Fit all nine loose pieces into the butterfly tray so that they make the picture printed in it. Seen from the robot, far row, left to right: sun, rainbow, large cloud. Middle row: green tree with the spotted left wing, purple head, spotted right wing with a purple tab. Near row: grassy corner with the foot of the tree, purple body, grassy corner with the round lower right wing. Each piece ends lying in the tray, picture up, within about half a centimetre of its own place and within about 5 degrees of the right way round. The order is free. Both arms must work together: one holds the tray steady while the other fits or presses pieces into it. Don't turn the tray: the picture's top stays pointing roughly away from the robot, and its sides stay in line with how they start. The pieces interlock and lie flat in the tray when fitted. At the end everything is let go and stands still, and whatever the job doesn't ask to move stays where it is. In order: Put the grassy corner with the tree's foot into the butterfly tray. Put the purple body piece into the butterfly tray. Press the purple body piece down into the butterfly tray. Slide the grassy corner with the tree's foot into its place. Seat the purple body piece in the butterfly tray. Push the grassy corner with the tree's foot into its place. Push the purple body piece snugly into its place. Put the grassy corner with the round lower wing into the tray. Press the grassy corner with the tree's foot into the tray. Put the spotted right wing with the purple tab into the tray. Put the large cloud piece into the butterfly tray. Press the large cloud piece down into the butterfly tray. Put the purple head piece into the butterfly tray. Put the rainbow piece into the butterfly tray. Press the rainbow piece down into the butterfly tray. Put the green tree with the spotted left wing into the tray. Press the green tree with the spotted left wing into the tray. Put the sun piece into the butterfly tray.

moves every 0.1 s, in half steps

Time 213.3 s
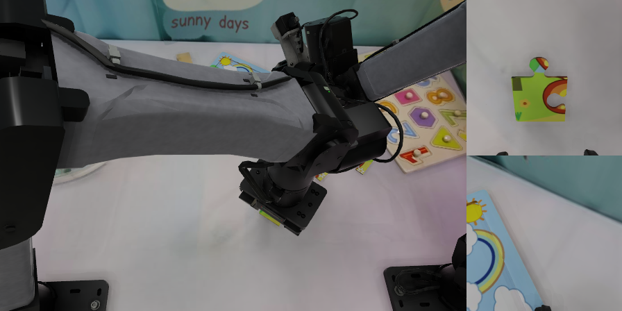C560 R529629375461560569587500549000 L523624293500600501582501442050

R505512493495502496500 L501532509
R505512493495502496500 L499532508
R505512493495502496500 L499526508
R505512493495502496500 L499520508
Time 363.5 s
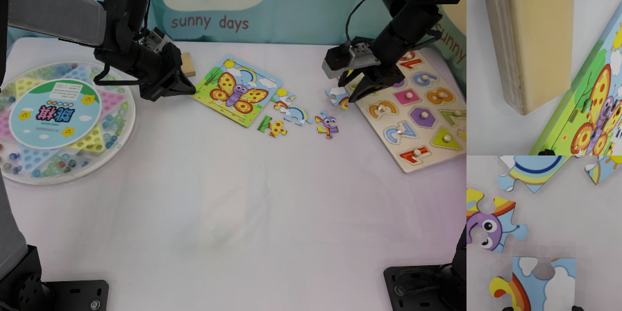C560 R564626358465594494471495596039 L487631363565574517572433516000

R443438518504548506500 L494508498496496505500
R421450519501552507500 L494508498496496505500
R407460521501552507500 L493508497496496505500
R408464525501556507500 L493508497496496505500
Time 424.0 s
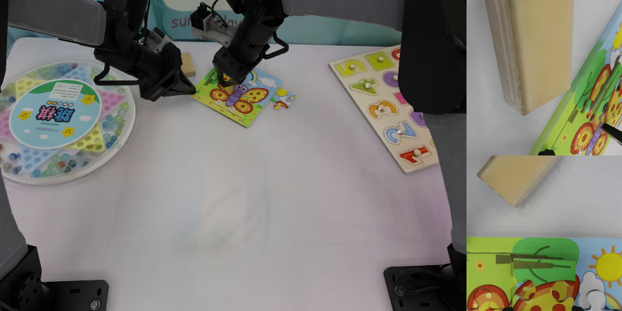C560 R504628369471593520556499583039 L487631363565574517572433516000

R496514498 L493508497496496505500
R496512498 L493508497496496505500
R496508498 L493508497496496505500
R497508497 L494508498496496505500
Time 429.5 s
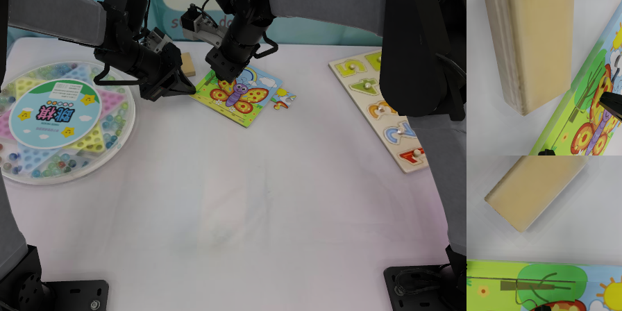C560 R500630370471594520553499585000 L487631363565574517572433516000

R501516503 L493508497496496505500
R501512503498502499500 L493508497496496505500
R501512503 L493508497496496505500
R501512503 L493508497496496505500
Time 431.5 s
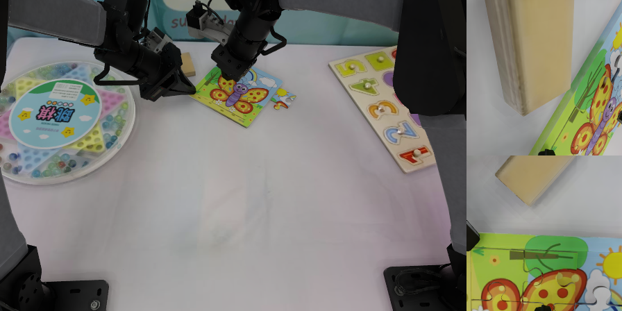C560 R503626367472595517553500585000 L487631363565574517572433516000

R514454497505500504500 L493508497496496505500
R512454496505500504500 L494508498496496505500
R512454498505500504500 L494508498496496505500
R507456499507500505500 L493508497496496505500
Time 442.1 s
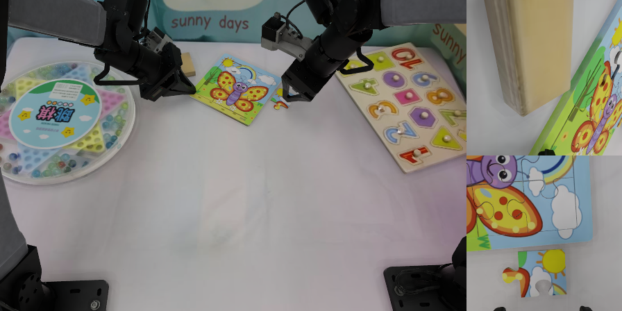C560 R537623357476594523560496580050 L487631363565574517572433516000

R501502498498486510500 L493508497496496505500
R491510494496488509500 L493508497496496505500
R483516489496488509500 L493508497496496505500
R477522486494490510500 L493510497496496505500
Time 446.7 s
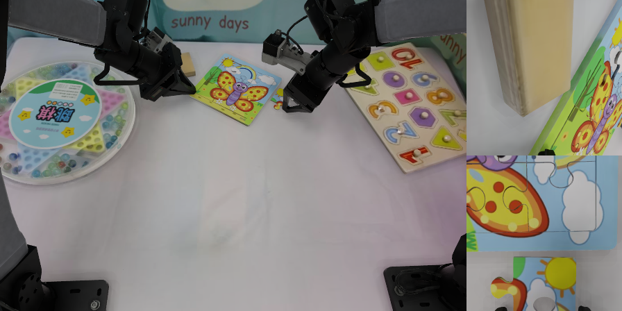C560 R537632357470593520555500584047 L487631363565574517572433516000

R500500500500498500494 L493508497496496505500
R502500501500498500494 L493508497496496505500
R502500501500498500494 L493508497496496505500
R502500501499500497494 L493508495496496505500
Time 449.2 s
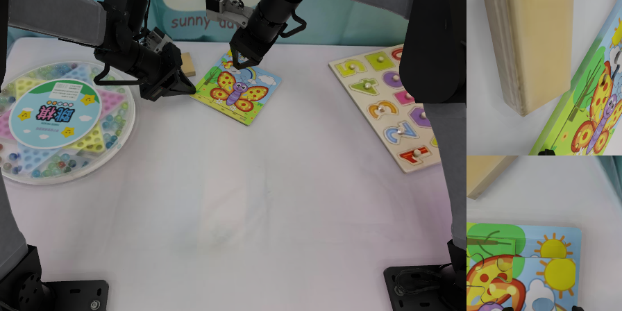C560 R510624378469593519549499587040 L487631363565574517572433516000

R492500503496506498500 L493508495496496505500
R498502499498506499500 L493508497496496505500
R496504500 L493508497496496505500
R496508500 L493508497496496505500
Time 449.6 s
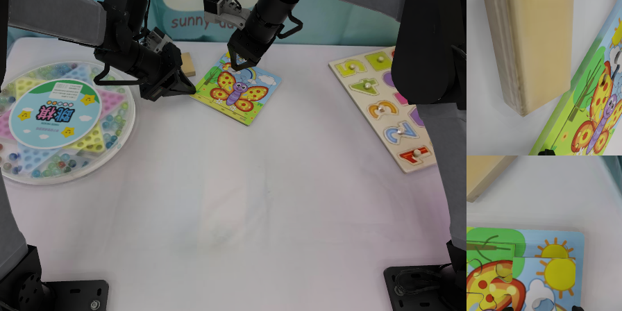C560 R510625378469593518549500587040 L487631363565574517572433516000

R494512500 L493508497496496505500
R495514502 L493508497496496505500
R494512504 L493508497496496505500
R497510503 L493508497496496505500
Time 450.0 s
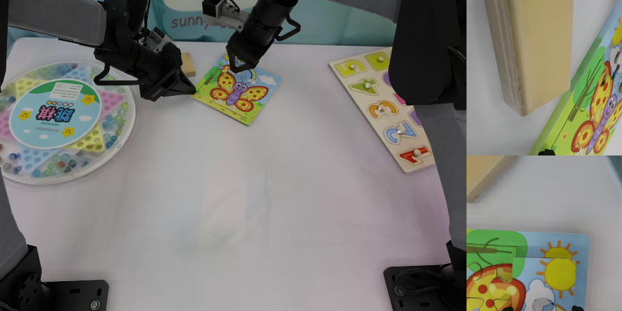C560 R509627378469594517549500587040 L487631363565574517572433516000

R497508503 L493508497496496505500
R497504503 L493508497496496505500
R497504503 L493508497496496505500
R498504504 L493508495496496505500
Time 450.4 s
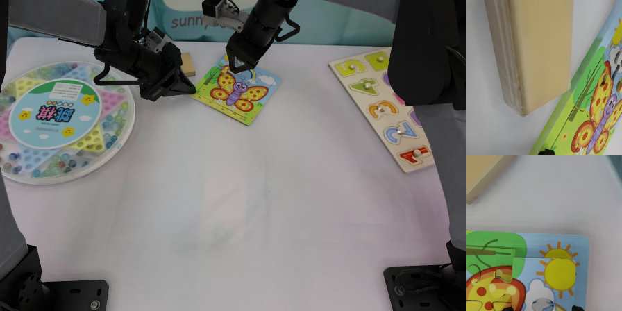C560 R509627378469594518550500587040 L487631363565574517572433516000

R499504502 L493508497496496505500
L493508497496496505500
L493508497496496505500
R499496502 L493508497496496505500
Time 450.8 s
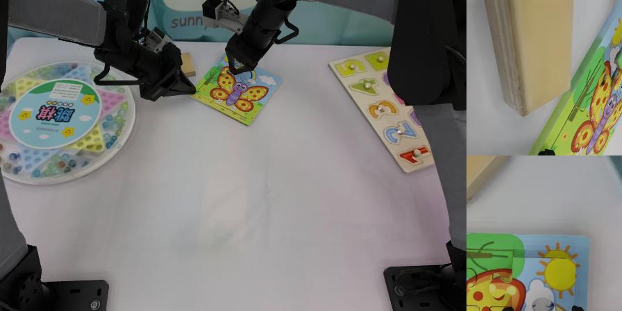C560 R509628378470594519551500586040 L487631363565574517572433516000

R500496500 L493508497496496505500
L493508497496496505500
R501496498 L493508495496496505500
R500494500 L493508497496496505500
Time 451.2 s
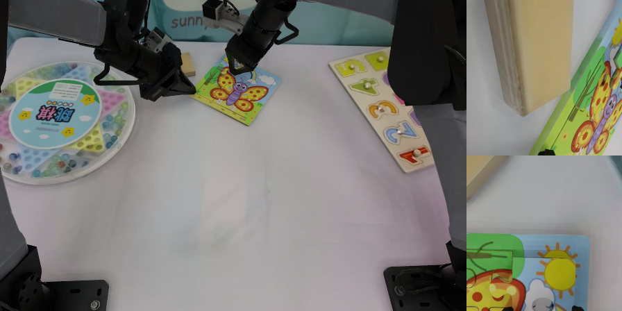C560 R509628378470594519551500586040 L487631363565574517572433516000

R500494500 L493510497496496505500
R498494499 L493508497496496505500
R497500501 L493508497496496505500
R496506500 L493508497496496505500
R496512500 L493508497496496505500
R496512500 L493508495496496505500
R497510501 L493508497496496505500
R499506502 L493508497496496505500
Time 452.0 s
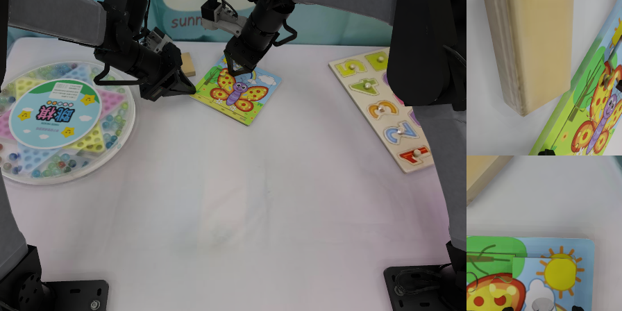C560 R508629378469593519551499586040 L487631363565574517572433516000

R499506502 L493508497496496505500
R500508500 L493508497496496505500
R500506500 L493508497496496505500
R502506501 L493508497496496505500
R502506501 L493508497496496505500
R501506498 L493508495496496505500
R501506498 L493508497496496505500
R503506499 L493508497496496505500
R500506500 L493508497496496505500
R500504500 L493508497496496505500
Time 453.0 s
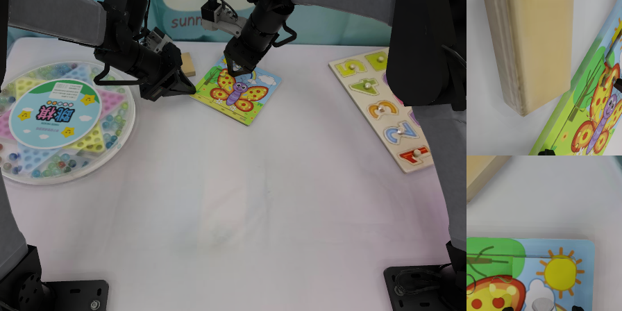C560 R508630378470593519551499586040 L487631363565574517572433516000

L493508497496496505500
L493508497496496505500
L493508497496496505500
L493508497496496505500
L493508495496496505500
L495508496496496505500
L493508497496496505500
L493508497496496505500
R500496500500498500514 L493508497496496505500
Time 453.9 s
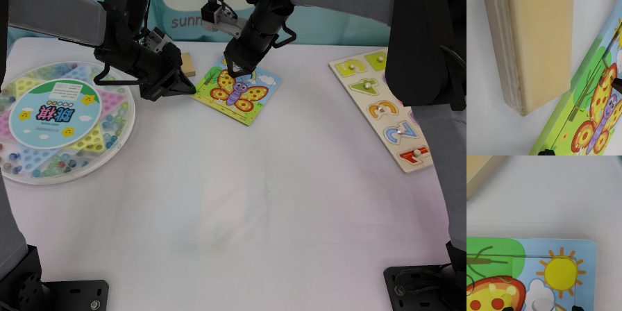C560 R508630378470593519551500586042 L487631363565574517572433516000

R500498500500498500505 L493508497496496505500
L493508497496496505500
L493508497496496505500
L493508497496496505500
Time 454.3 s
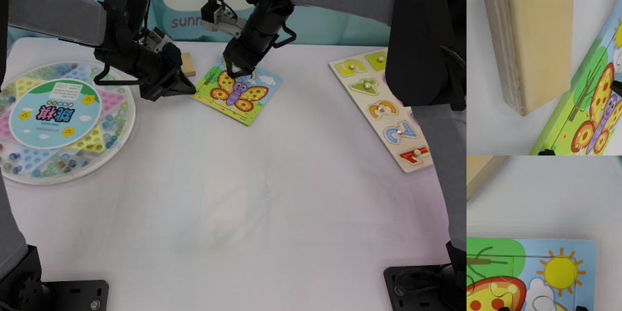C560 R508630378470593519551499586045 L487631363565574517572433516000

L493508497496496505500
L493508497496496505500
R498482504502500501500 L493508497496496505500
R498464506505500504500 L493510497496496505500
R498458506507500505500 L493508497496496505500
R498454504507500505500 L493508497496496505500
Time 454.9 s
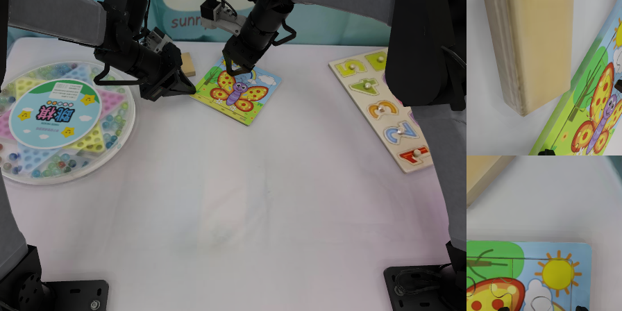C560 R508629378469593519551499586045 L487631363565574517572433516000

R484456513507500505500 L493508497496496505500
R468456521507500505500 L493508497496496505500
R470462520507500505460 L493508497496496505500
R484492502500500500460 L493508497496496505500
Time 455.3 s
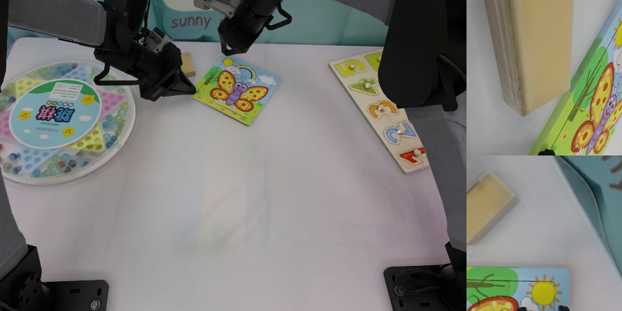C560 R503621383465590525551496586011 L487631363565574517572433516000

R502514486493500495478 L493508497496496505500
R505514489493502497500 L493508497496496505500
R503506493 L493508497496496505500
R500500496 L493508497496496505500
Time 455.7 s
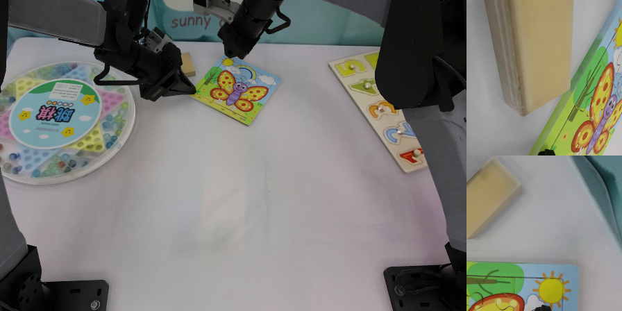C560 R504624381467592522550497586000 L487631363565574517572433516000

R502510496496502498500 L493508495496496505500
R502524494494502498500 L493508497496496505500
R502534494493500495500 L493508497496496505500
R503538493493500495500 L493508497496496505500
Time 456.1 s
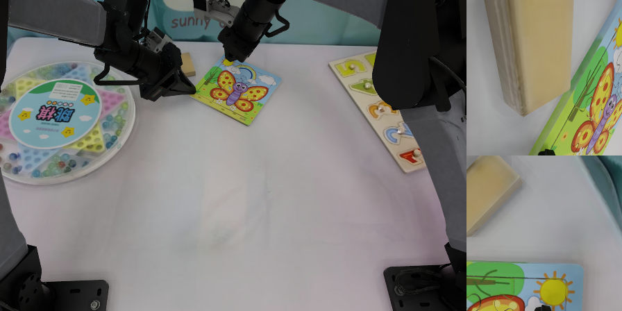C560 R504627381468593520551499586000 L487631363565574517572433516000

R502534494493500495500 L493508497496496505500
R502526494 L493508497496496505500
R502518496 L493508497496496505500
R502516496498500499500 L493508497496496505500
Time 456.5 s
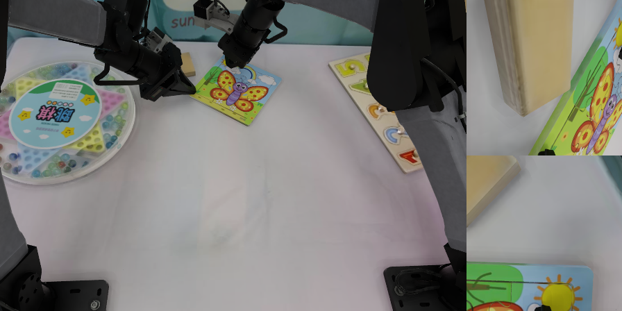C560 R505630380470594518551500586000 L487631363565574517572433516000

R500514496 L493508497496496505500
R500514496 L493508497496496505500
R498492499502500501500 L493508495496496505500
R497470503505500504500 L493508495496496505500
R496456505509500506500 L493508497496496505500
R493440506510500506500 L493510497496496505500
R504438500509500506500 L493508497496496505500
R511434494507500505500 L493508497496496505500
R518432488505500504500 L493508497496496505500
R520436489 L493508497496496505500
R520442489504500502500 L493508497496496505500
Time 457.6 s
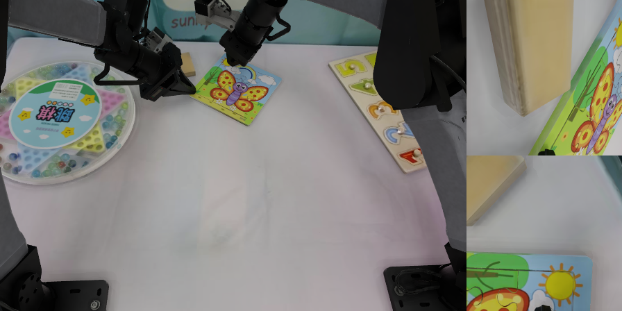C560 R505627379470593518551500586000 L487631363565574517572433516000

R520448489 L493508497496496505500
R523452486502500501500 L493508497496496505500
R525450486 L493508497496496505500
R526446489502500501500 L493508497496496505500
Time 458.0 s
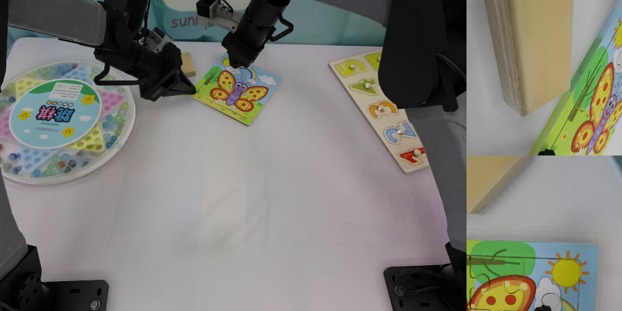C560 R507627377471594516551501586000 L487631363565574517572433516000

R522446494 L493508495496496505500
R520448498 L493508497496496505500
R515450500505500504500 L493508497496496505500
R513450501507500505500 L493508497496496505500
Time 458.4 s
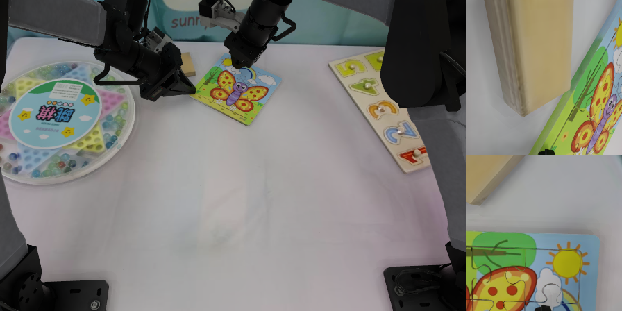C560 R508626376472595515551501586000 L487631363565574517572433516000

R512448503507500505500 L493508495496496505500
R512448503507500505500 L493508497496496505500
R510454502507498505500 L493510497496496505500
R506468500505498504500 L493508497496496505500
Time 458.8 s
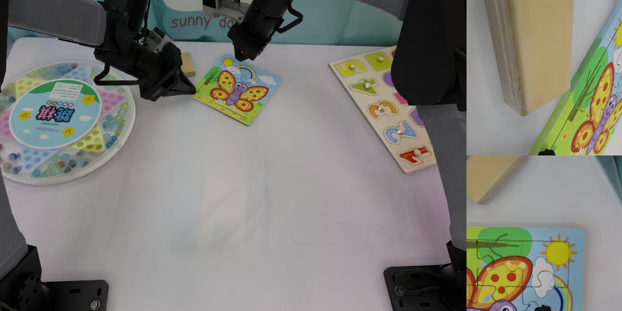C560 R510620377470594518552500586000 L487631363565574517572433516000

R501488498 L493508497496496505500
R497506497 L493508497496496505500
R497512497 L493508497496496505500
R497510497 L493508497496496505500
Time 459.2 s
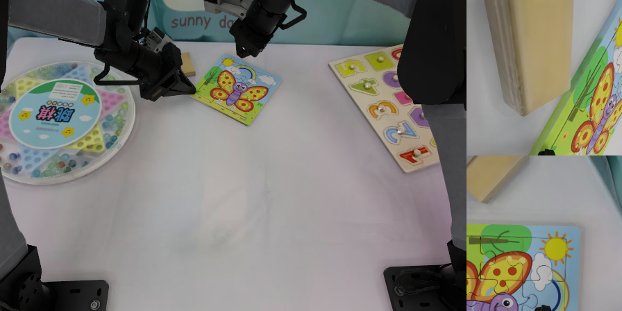C560 R510619377470594518551500586000 L487631363565574517572433516000

R496508498 L493510497496496505500
R496506498 L493508497496496505500
R498506499 L493508497496496505500
R497506501 L493508497496496505500
R497506501 L493508497496496505500
R497506501 L493508497496496505500
R497506501 L493508495496496505500
R508492486 L495486502501496503500
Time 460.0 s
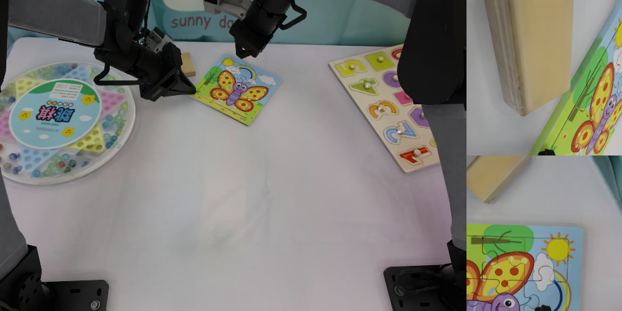C560 R510619376469594518551500586000 L487631363565574517572433516000

R518478471 L495462507508496501500
R532456455502502501540 L496448509511496500500
R532418453509502504540 L497436512515496500500
R524402467514502508540 L497428512515496500500
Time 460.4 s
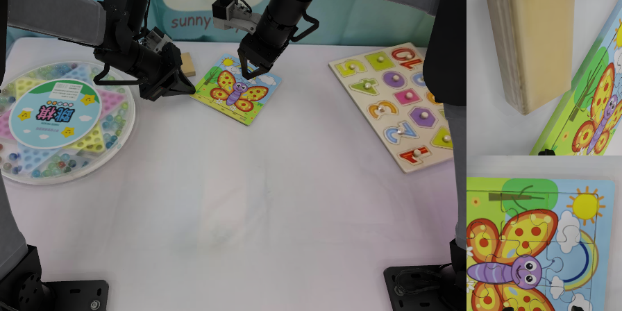C560 R516619367473595513550503586043 L486631363564575518573433517000

R525402469516502509540 L499416513513498499500
R530420463510504506540 L504400512512498496500
R534438460506504502525 L507392516514500493500
R530442465506504502509 L498368516514500493540
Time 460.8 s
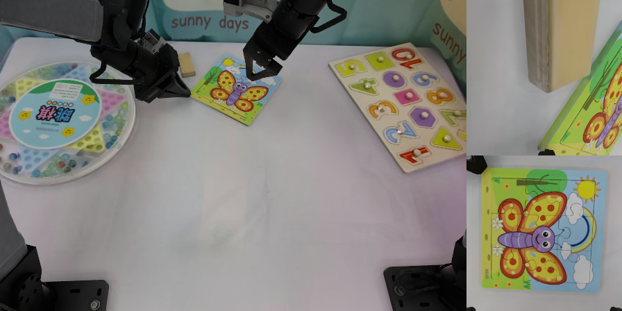C560 R519608361470594517550501586090 L484631360560579514576439522008

R531446467506504502500 L491344518515502489540
R525462476 L496344524521502487540
R520468482 L495358522521502487540
R515478491 L487374512519502486540
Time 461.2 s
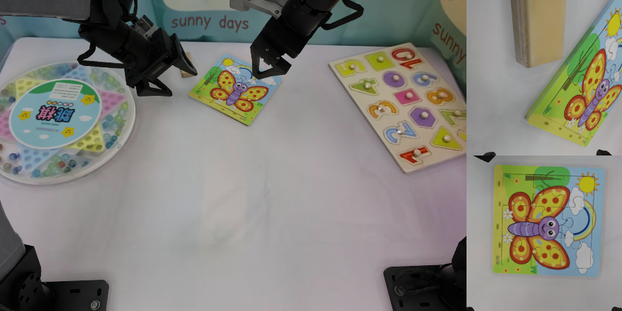C560 R521604357469593518550500586091 L482622360558580513577440523074

R514486493 L480378507516504487526
R513484495 L475372509519504486510
R512482496 L481368514524504484500
R512482496 L490372513525504482500
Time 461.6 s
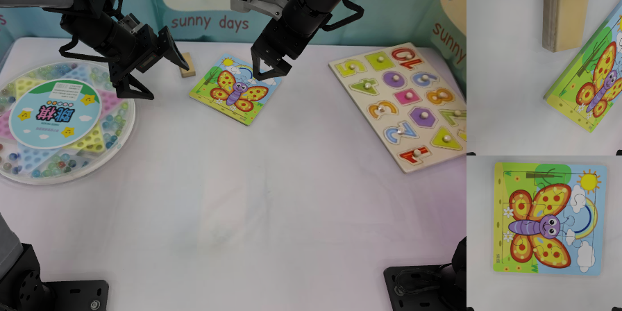C560 R522604357469593518550500586091 L475619358557582510578443526091

R512482496 L497380512525504482500
R510484497 L502384516525504482500
R507490499 L503384519525504480500
R504498500 L502382520527504481500
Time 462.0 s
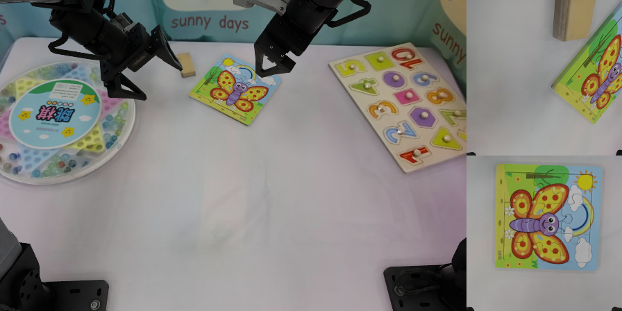C560 R523601357469593519551500586091 L473618357556583508578444528091

R504502500 L502380520527504481500
R504504502 L506382522527504481500
L511386522528504479500
L514390523528504479500
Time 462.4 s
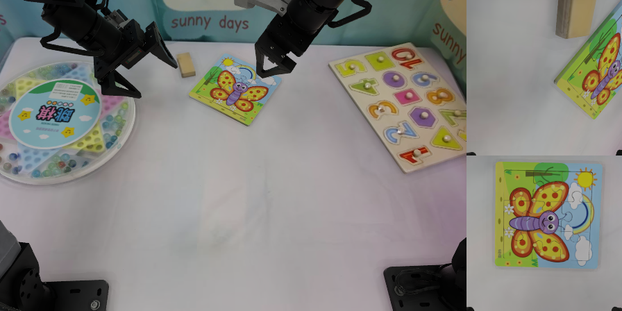C560 R523601356469593519551500586091 L471616356556583507579445528091

L517394522528504479500
L518394525530504480500
L517394526530502480500
L517394526530502480500
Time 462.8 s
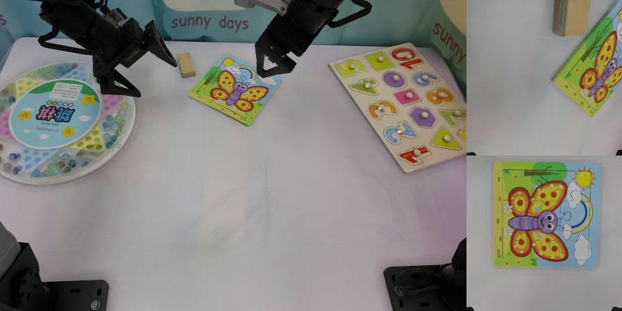C560 R523602357469593519552500586091 L471614357557582508578443526091

L516402524527502481500
L515424517521502485500
L512456507513502490500
L508486501504502495500
